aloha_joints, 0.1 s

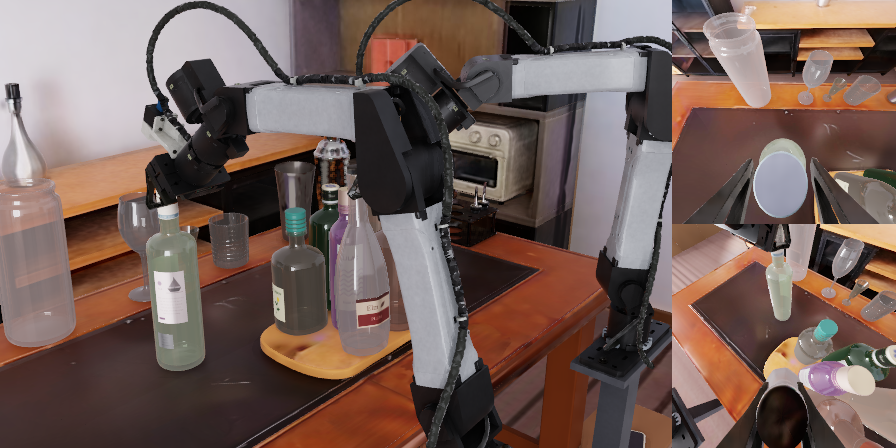R joints 40 87 83 -39 -3 0, 327 51 275, 54 50 -67, 66 -75 -3, 28. L joints 2 106 102 -37 0 0, 526 248 266, 75 2 -66, 3 -100 0, 57. Camera -349 820 594, 64 -69 -34, -73 -68 -1
[0.038, 1.852, 1.785, -0.643, 0.002, 0.006, 0.61, 0.694, 1.512, 1.450, -0.679, -0.044, 0.004, 0.30]

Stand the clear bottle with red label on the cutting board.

[0.040, 1.859, 1.779, -0.622, 0.004, 0.006, 0.60, 0.694, 1.493, 1.448, -0.679, -0.049, -0.001, 0.00]
